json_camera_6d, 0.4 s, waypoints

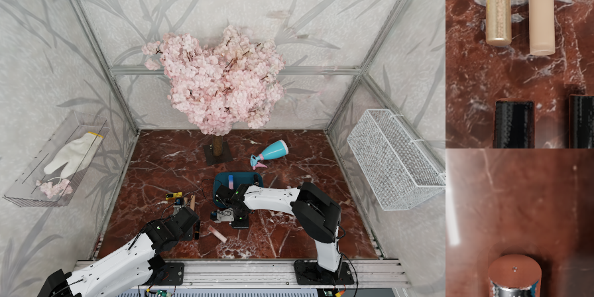R 69 316 868, 1 64 77, 0 -77 64, 32. L -158 312 815, 2 19 98, 100 -2 -2, 21. Camera 889, 0 -63 -77
{"right": {"position": [0.069, 0.316, 0.868], "rotation": [-1.000, 0.003, 0.011, 0.005, -0.769, 0.640], "gripper": 0.032}, "left": {"position": [-0.158, 0.312, 0.815], "rotation": [-0.013, -0.981, 0.195, 1.000, -0.016, -0.016], "gripper": 0.021}}

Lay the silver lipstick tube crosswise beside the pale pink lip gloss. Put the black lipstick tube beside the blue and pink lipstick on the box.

{"right": {"position": [0.084, 0.284, 0.831], "rotation": [-0.988, -0.128, 0.090, 0.156, -0.771, 0.617], "gripper": 0.031}, "left": {"position": [-0.124, 0.270, 0.827], "rotation": [-0.013, -0.981, 0.195, 1.000, -0.016, -0.014], "gripper": 0.017}}
